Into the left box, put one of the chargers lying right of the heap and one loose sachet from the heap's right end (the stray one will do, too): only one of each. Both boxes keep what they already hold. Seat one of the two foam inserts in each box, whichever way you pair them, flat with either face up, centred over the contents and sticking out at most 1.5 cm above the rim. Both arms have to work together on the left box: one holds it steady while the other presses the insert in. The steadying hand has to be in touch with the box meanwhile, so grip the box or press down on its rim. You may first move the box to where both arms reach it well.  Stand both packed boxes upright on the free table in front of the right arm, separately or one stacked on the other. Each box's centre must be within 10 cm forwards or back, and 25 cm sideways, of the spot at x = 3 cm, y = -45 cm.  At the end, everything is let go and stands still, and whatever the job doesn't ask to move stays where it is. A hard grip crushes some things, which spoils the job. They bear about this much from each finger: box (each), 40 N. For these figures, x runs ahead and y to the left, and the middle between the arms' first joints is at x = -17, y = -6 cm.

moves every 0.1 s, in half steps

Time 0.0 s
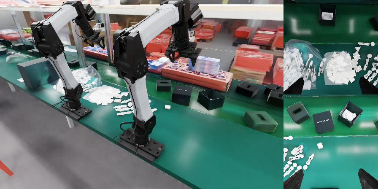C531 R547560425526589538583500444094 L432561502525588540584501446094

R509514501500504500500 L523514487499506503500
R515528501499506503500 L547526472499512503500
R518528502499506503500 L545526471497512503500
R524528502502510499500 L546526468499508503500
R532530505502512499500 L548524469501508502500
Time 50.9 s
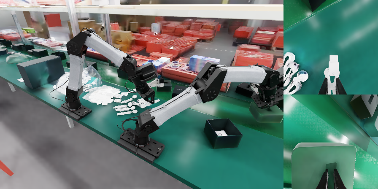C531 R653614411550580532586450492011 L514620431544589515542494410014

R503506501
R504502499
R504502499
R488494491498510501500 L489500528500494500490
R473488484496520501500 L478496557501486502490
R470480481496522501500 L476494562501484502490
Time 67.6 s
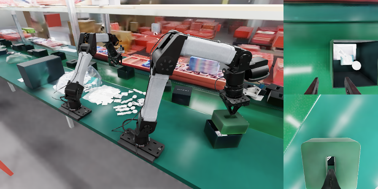C531 R593601382524597501505499400000 L452613567527592529581494442045

R496524500499500509500
R496532500500500511500
R496534500500500513500
R495532498500500511500
R493530498500500511500
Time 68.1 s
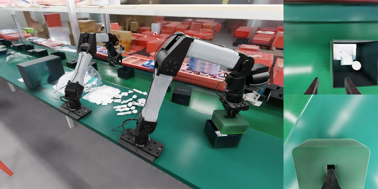C531 R594607382517598500505499400000 L452613567527592529581494442045

R493522498499500509500
R493518498501500508500
R495512498500500504514
R497508499501500502508
R500506500501500497505
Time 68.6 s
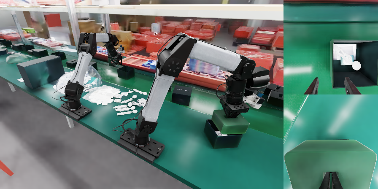C531 R594609382516599500505499400004 L452613567527592529581494442045

R500506500
R498508501501500497500
R496510500501500497500
R491510499
R489508498
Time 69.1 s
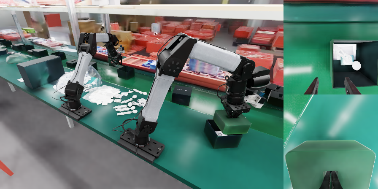C531 R596609382519598500505499400004 L452613567527592529581494442045

R487506499
R487504499
R487504499500500500512
R487504499501500502511
R487504499501500502510
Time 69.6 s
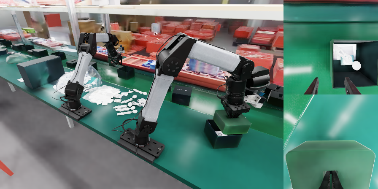C531 R596609382520598500505499400005 L452613567527592529581494442045

R487504499499500503510
R487504499499500503510
R487492499496498508510
R489480498491498512510
R489470498487498516510
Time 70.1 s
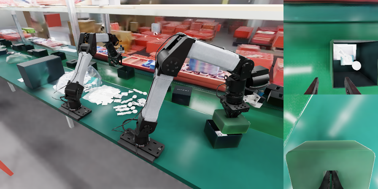C531 R595608382518598500505499400005 L452613567527592529581494442045

R495462498485498516510
R486466492481498518510
R471474489480498520510
R457482482478498521510
R456486478478498521510
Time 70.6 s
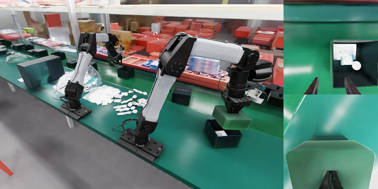C531 R592602381510599492507491401005 L452613567527592529581494442045

R468488482482498515510
R476494486485498512510
R483498489488498509510
R486500490489498506510
R489506493491498505510
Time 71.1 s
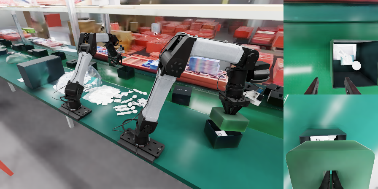C531 R589603378505599486508486401005 L452613567527592529581494442045

R490512495491498505510
R493514498492498503510
R496514500494498502510
R500508500496500500510
R504500499496500500510
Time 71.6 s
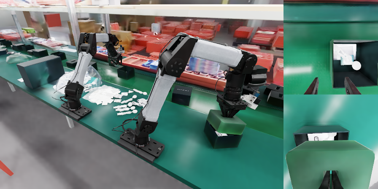C531 R587606378502599485508485401005 L452613567527592529581494442045

R504496499496500500510
R502496499496498500510
R502496499496498500510
R502496499496500500510
R502496499496500500510
R503496501497500499510
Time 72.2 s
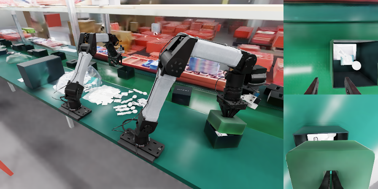C531 R587606378503599484509484402005 L452613567527592529581494442045

R502496499497500499510
R502496499499500498510
R503498501500500500510
R503498501500500500510
R503498501500500500510
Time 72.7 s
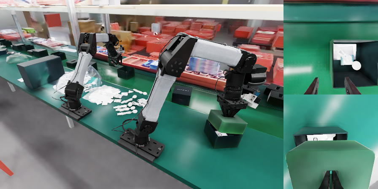C531 R588605378504598483509483402005 L452613567527592529581494442045

R500500500500500500510
R498502501501500502510
R498502501501500502510
R496512500499502503508
R492520496499502503508
R494520502499500503508
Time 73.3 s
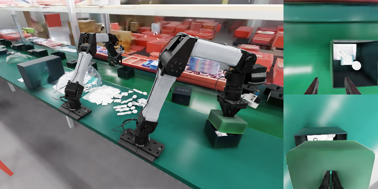C531 R588605378504598483509483402005 L452613567527592529581494442045

R496520508500500504508
R502514516499500503508
R506512521499500503508
R508508523502502499508
R513502523504502499508
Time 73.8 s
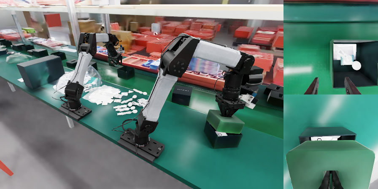C531 R588608381502598482510482402005 L452613567527592529581494442045

R511502517508502499508
R510504516511502500508
R505508513515502501508
R505510509518502502508
R507512506522502501508
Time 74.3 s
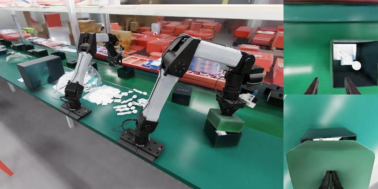C531 R589608383502599486509486401005 L452613567527592529581494442045

R508514505522502502508
R511514502522500501508
R512512504520498501508
R518508502516498498508
R523506498514498497508
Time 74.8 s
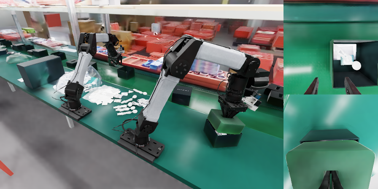C531 R590609382500600494506494400005 L452613567527592529581494442045

R527502499511498494508
R528500496508496493508
R526500497507496491508
R526502497506498487508
R523504498505498483508
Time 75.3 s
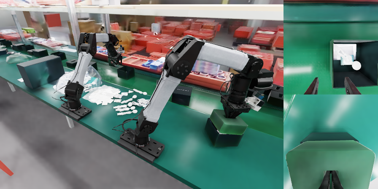C531 R593609382503600497507496400005 L452613567527592529581494442045

R518504498506498481508
R509506497507498478508
R508496497508498476508
R510488498509498471508
R514488497508498469508
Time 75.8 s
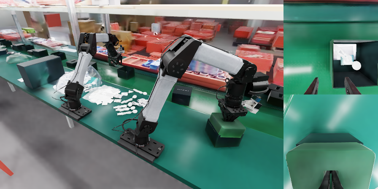C531 R591613381509600498506497400005 L452613567527592529581494442045

R509494497506498470508
R505498496506498475508
R507496495505498479508
R505494496505498483508
R500496496504498488508
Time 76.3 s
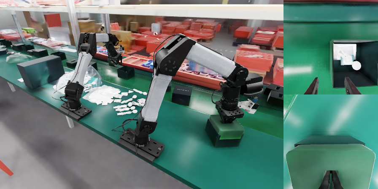C531 R591616381517599499506498400005 L452613567527592529581494442045

R499496496502498489508
R494494496503498490508
R490496495504498492508
R490496495502498495508
R490494495503498497508
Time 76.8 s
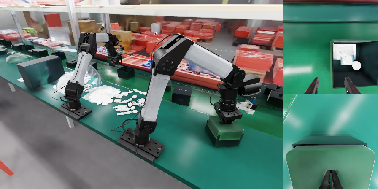C531 R590617381519598499507498400005 L452613567527592529581494442045

R490494495503498497508
R490494495503498497508
R490494495503498497508
R490492495503498497508
R492492495502498499508
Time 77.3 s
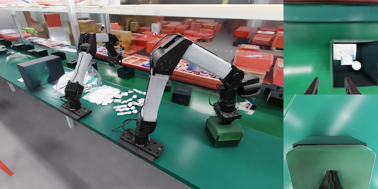C531 R589616381520598500507499400005 L452613567527592529581494442045

R497494497502498499508
R500496500500498500508
R500498500500500500508
R500498500499500498508
R502506499500500500508 L508512504
R502514499500500500508 L513526506500502500500
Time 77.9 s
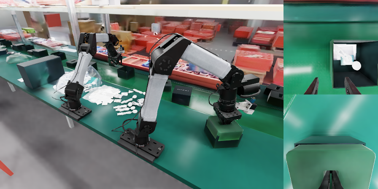C531 R589616380520598500507499400005 L452613567527592529581494442045

R504524499500500500508 L516536509
R504532499500500500508 L515548512
R504534499500500500508 L517554511
R506536500500502500508 L516556509
R506534500500502500508 L517552506
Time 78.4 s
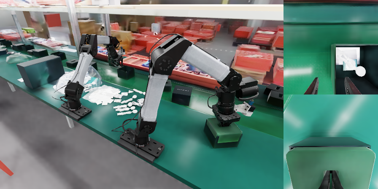C531 R589619380521598501508499400005 L453619570528591529581494442045

R506534500500502500508 L518546508
R504532500499502503508 L518544508
R504530499499502503508 L517546506
R504526499499502503508 L515540505
R504526500500502504508 L512528504
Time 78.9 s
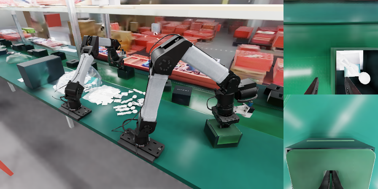C531 R589621380522597501508499400005 L455623571528592529581494441045

R504524500500502504508 L510522503
R504522500500502504508 L509518501
R504522500500502504508 L509518501
R504514500501502502508 L508518499498500501460
R504506500501502502507 L506516500498500501460
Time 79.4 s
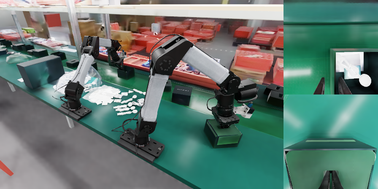C531 R589622380522598501508499400005 L455625571528592529581494441014

R504500500501502502508 L504510500498500501480
R504494500501502502508 L501504502
R504488500501502502508 L501504502
R504490500501502502507 L502504499
R504490500500502500493 L502504499
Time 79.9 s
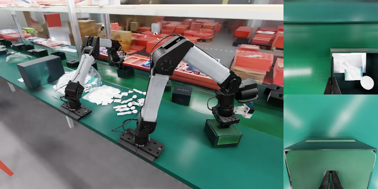C531 R589621380521598501508499400003 L455625571527592529581494442002

R504490499500502500494
R504490499 L502504499
R504490500
R504490500
R504492500
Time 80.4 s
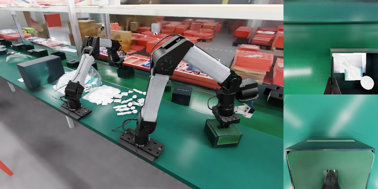C531 R589621380521598501508499400000 L455625571527592529581494442002

R500500500 L500500500
R500500500
hold
hold
hold
R500486500 L500490500502500499500
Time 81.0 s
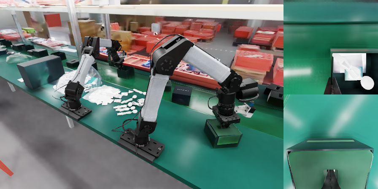C531 R589620380521598501507499400000 L455625571527592528581494442002

R500470500 L501480502504500499500
R500452500 L501466504508500497500
R498442501501498497500 L502454506510500498500
R489422500501498491500 L502430506514500497500
R480402499501498485500 L503408508519500495500
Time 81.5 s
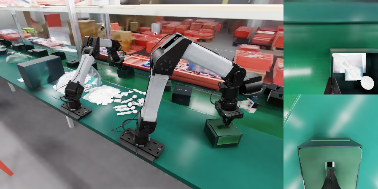C531 R590613380521598501507499400000 L455625571527592528581494442002

R478392498501500480500 L503396509521500494500
R482392498501498478500 L503382509523500494500
R487428499501498487500 L503386508523500494500
R489464500500498494500 L503392508521500494500
R491486499 L502404506519500495500
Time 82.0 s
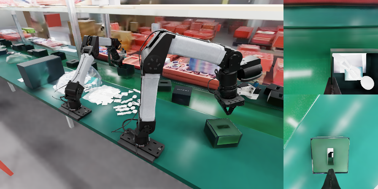C531 R588599380529596502507499400000 L456621572528591531581495442002

R493490498 L502414506518500496500
R496488500 L501416504516500496500
R496488501 L501416504516500496500
R498488501 L501420504516500496500
R498490501 L501432504514500497500
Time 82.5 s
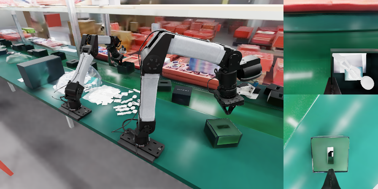C531 R588599380530596502507499400000 L456614572530589535581496441002

R498492501 L501454502510500498500
L500484500
L498508501
R498504501 L498516501
R498504501 L496516501
R498504501 L496516501
R498504501 L496516501
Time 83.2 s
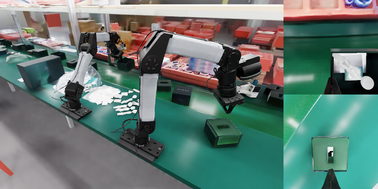C531 R587598380531595502508499400000 L456609572531587539581498441002

L498516501
L498512501
L498510501
L498508501
L500508500
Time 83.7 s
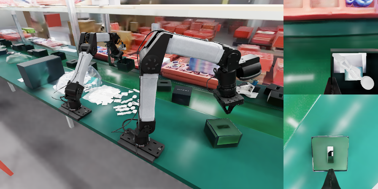C531 R587598380530595502508499400000 L456609573530587539581498441002

L500508500
L500508500
L500506500
L514504474
L528502447496502501500
L531494440
L541450438508504497500
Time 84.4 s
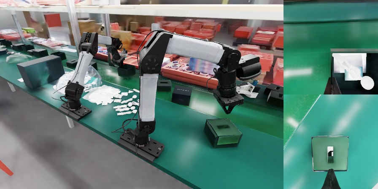C531 R587598380530595502508499400000 L459619563527591530580496440002

L542420446516502492500
L540414441516500492500
L530426461514498493500
L533442456511498496500
L532454448509498497500
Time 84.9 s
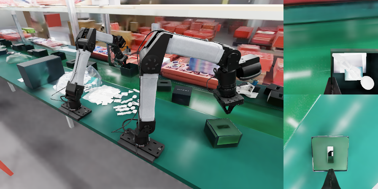C531 R587598380530595502508499400000 L466613552529590533577498437002

L534458430506498498500
L530452448507498495500
L531444452511498494500
L530444448511498494500
L531450433507498495500
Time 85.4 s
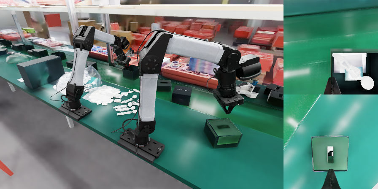C531 R587598380530595502508499400000 L473612539529591531576499435002

L528452449507498495500
L530452448507498495500
L529454445507496495500
L530456431505496496500
L525456446507496495500
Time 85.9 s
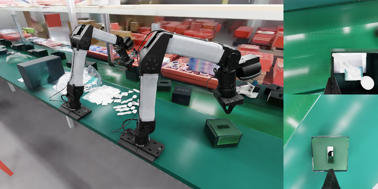C531 R587598380530595502508499400000 L480610525529591531573499432002

L528454447507496495500
L524456444505496496500
L528458432505496496500
L520460444503496497500
L519460442503496497500
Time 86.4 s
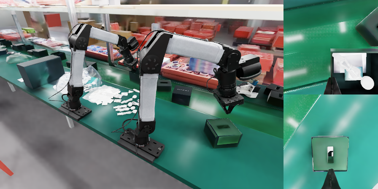C531 R587598380530595502508499400000 L488607513531590530571500430002

L518462440
L521464429502496499500
L515466441
L516468439
L514470439502494499500
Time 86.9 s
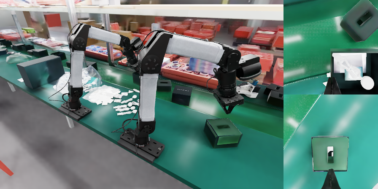C531 R587598380530595502508499400000 L495605501531590530570500428002

L519470429
L513470442502496499500
L513470442
L513470442502494499500
L520470433504494499500
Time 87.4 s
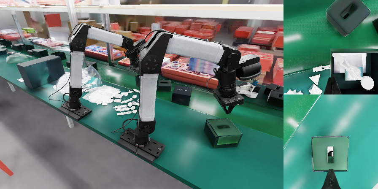C531 R587598380530595502508499400000 L501606487529591529568501427002

L519468446
L521470447503496497500
L524470451503494497500
L532472441503494497500
L527478452
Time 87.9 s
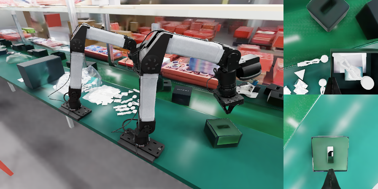C531 R587598380530595502508499400000 L507604473532591528566500425002

L524490451
L523498451501494504500
L530498442503494503500
L525492452
L524494451503496501500
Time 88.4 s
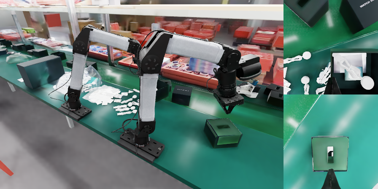C531 R587598380530595502508499400000 L513606460531591526563501423002

L525494452503494501500
L532498443503494501500
L522496456503494501500
L521498452503496501500
L523498451503494501500
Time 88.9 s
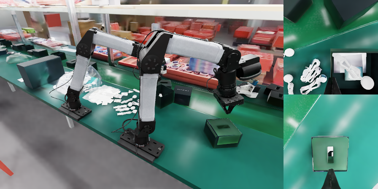C531 R587598380530595502508499400000 L519608448531592525562500422002

L532500443504494500500
L524498455504496500500
L521502452503496503500
L521504454503494503500
L530506448505494502500
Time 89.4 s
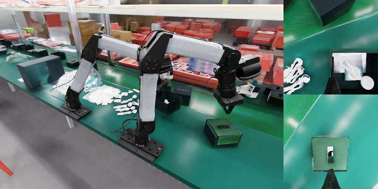C531 R587598380530595502508499400000 L527611435531592524561500421002

L522522456505496502500
L508532469505496502500
L501528491505494502500
L503526503504492500500
L502528510506492500500
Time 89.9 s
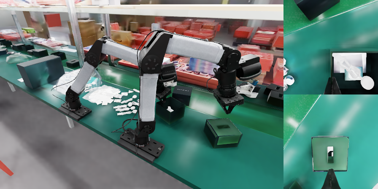C531 R587598380530595502508499400000 L529617427531592523560500420002

L499528513506494500500
L495522515507494502500
L499516513504494500500
L500514513504494500500
L499518513504494500500
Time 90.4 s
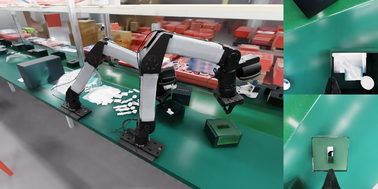C531 R587598380530595502508499400000 L530621428531592523560500420002

L494522513505494502500
L494522513505494502500
L494516513505496502500
L494516513505496502500
L494516513505496502500
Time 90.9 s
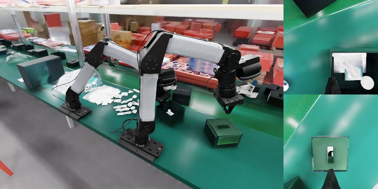C531 R587598380530595502508499400000 L530622428531592524560500420002

L493516511505496502500
L493516511505496502500
L493516511503496503500
L493516511503496503500
L493516511503496503500
L493516511503496503500
L493516511
L493516511
L493516511503496503500
L493516511
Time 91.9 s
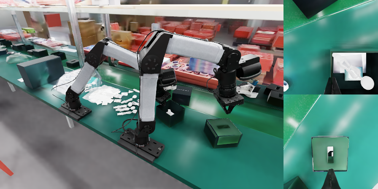C531 R587598380530595502508499400000 L530622428531592525560501420002

R490502525503502501500 L498510505503498501537
R483504551505504502500 L500504500500500500538
R474504574505504502500 L500484500499500498521
R470500586507506502500 L500466500500500494500
R472498570504508500500 L498458501500500494500
